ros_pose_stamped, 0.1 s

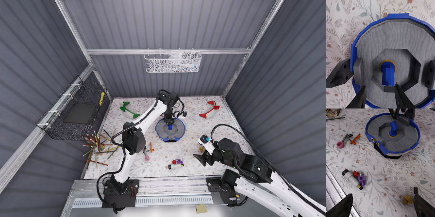R 150 -148 176, 52 56 -65, 72 -69 -2, 89. L 363 -2 144, 8 -20 -98, -100 -3 -7, 39. Camera -59 56 792, 64 -1 -77, -2 -100 -1
right_pose: {position: {x: 0.1496, y: -0.1475, z: 0.1761}, orientation: {x: -0.838, y: -0.352, z: -0.381, w: 0.172}}
right_gripper: {position: 0.0891}
left_pose: {position: {x: 0.3627, y: -0.0018, z: 0.1439}, orientation: {x: 0.709, y: -0.696, z: 0.099, w: 0.047}}
left_gripper: {position: 0.0389}

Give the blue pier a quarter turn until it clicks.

right_pose: {position: {x: 0.1540, y: -0.1514, z: 0.1788}, orientation: {x: -0.839, y: -0.340, z: -0.395, w: 0.160}}
right_gripper: {position: 0.0898}
left_pose: {position: {x: 0.3513, y: 0.0062, z: 0.1370}, orientation: {x: 0.707, y: -0.702, z: 0.060, w: 0.060}}
left_gripper: {position: 0.0377}
